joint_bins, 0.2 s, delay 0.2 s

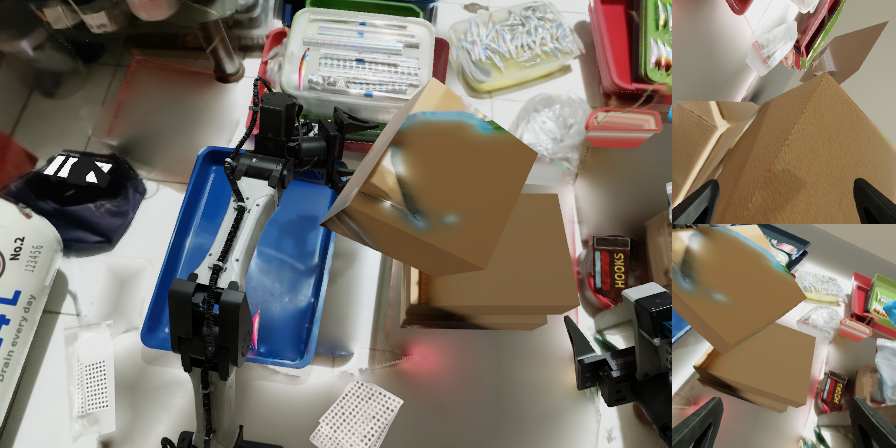R joints -33 63 98 -72 -39 -43, 250 -264 423, 86 20 -46, 36 -89 27, 90. L joints -4 126 113 -21 60 -88, 546 47 253, 36 -89 -28, 52 -5 85, 94. Camera 94 41 950, 39 5 -92, 14 -99 0

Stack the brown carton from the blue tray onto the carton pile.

128 128 127 128 128 129 244 128 128 128 129 128 127 255
